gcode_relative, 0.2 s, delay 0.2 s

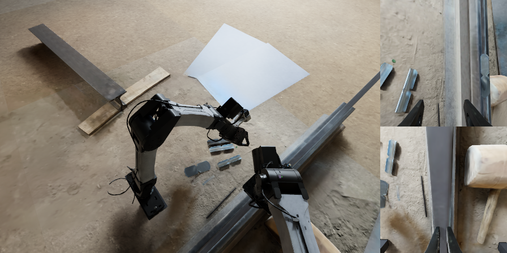R 294 19 253, 22 0 -97, 5 -100 1, 10. L 437 218 184, 49 -47 -74, 4 -83 55, 52. Camera 12 16 902, 34 46 -82, 81 -59 0

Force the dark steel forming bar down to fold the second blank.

T1 G91 G1 X-2.6 Y-4.8 Z-47.9 A-0.2 B2.8 C0.0 S10.5
T2 G91 G1 X0.0 Y0.0 Z0.0 A0.0 B0.0 C0.0 S51.0
